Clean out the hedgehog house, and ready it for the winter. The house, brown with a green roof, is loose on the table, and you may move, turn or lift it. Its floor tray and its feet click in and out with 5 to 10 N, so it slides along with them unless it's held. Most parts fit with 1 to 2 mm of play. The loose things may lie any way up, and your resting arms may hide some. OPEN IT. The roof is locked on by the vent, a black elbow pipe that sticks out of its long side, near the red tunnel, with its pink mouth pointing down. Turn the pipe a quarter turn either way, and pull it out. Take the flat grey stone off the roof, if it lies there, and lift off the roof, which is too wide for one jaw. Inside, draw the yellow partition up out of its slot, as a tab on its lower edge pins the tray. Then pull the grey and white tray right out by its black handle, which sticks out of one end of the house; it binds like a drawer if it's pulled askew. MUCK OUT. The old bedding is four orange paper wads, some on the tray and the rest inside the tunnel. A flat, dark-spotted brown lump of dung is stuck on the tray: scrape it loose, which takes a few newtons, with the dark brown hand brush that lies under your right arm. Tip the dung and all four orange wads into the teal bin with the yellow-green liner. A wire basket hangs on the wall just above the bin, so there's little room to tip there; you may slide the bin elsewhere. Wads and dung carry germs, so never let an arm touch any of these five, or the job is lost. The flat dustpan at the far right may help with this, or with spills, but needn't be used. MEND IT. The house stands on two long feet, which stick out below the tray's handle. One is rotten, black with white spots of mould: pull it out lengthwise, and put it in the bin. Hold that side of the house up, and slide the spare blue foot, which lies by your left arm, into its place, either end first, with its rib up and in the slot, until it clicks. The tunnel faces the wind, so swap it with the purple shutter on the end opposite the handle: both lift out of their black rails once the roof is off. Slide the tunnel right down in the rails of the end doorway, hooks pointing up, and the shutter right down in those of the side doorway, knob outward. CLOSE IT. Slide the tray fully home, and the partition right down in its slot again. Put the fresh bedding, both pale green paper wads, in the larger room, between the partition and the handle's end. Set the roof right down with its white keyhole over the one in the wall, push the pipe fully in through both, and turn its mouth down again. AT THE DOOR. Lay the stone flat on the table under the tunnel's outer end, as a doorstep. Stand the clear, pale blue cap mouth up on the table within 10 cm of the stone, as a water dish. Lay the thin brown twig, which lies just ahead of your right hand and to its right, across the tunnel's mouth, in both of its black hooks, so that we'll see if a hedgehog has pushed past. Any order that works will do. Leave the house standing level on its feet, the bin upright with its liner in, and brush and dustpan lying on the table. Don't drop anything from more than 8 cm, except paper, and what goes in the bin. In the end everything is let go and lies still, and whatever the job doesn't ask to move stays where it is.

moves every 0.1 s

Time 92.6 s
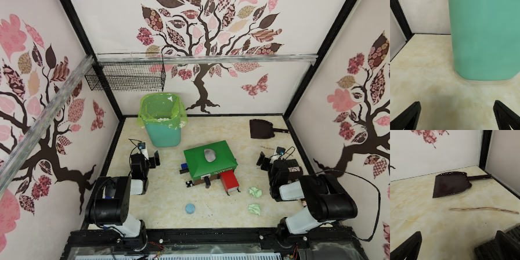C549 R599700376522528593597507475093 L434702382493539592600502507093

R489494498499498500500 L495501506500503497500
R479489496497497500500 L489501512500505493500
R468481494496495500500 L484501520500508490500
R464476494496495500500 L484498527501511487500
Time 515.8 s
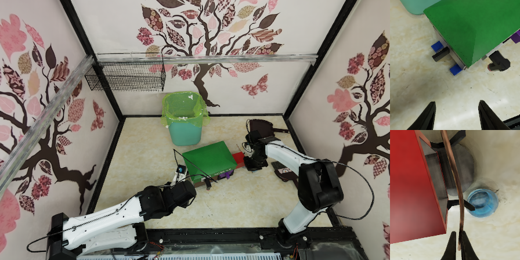C549 R571709358499600508599500516008 L485683324519578560595499470054

hold
hold
R501500500500500500520
R501500500500500500520
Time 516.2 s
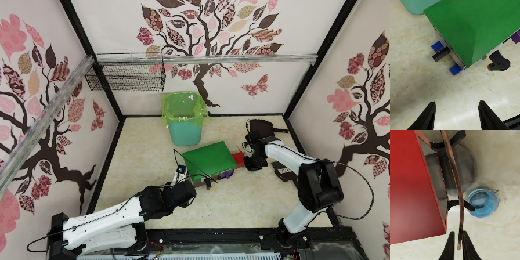C549 R571709358499600508599500516018 L485683324519578560595499470054

R501500500500500500515
hold
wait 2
R501491499
R501482498
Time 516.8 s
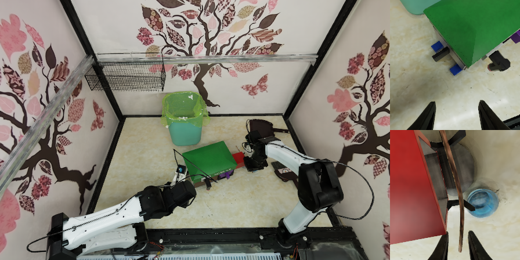C549 R571709358499600508599500516026 L485683324519578560595499470054

R502472496
R503462497
R511456497
R520455494
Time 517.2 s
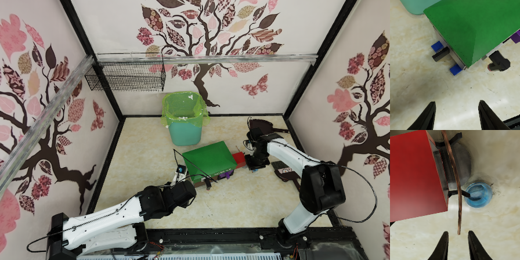C549 R572702357499600507599500516026 L485683324519578560595499470054

R520465492
R516474493
R510481495
R508482497501497500500
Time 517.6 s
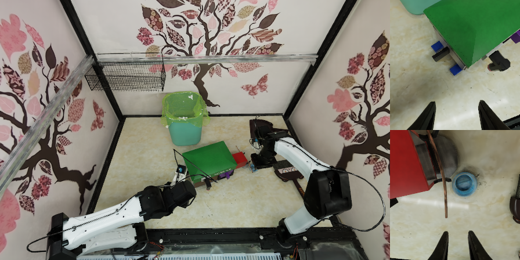C549 R577698355499600505599500515026 L485683324519578560595499470054

R507481499502498500500
R506481501503498500500
R503482502504498500500
R502484502504498500500
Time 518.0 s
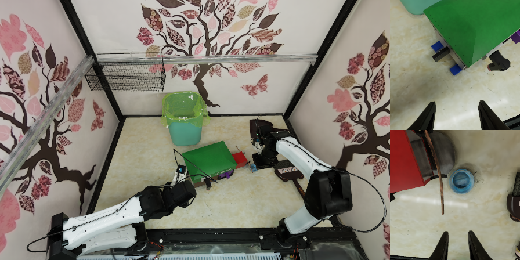C549 R578697354499600504599500516026 L485683324519578560595499470054

R501484502504499500500
R501484502504499501500
R501485502504499501500
R501487502503499501500
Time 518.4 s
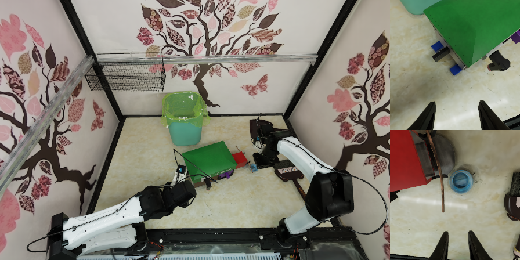C549 R578694354499600507599500516026 L485683324519578560595499470054

R501492502
R501498500
R500501500
hold
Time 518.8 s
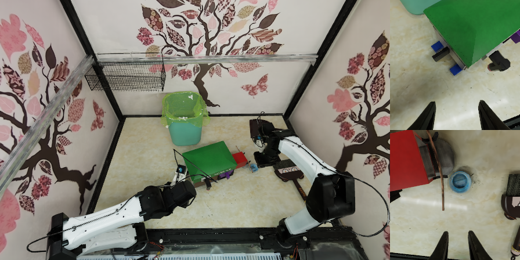C549 R579693355499600508599500517026 L485683324519578560595499470054

hold
hold
hold
hold
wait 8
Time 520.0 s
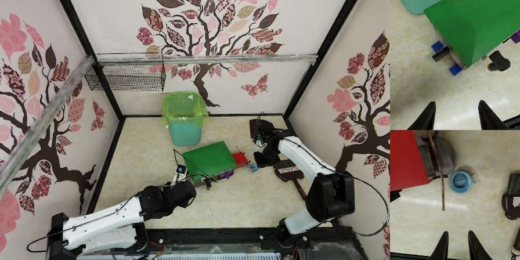C549 R579693354499600507599500517026 L485683324519578560595499470054

done
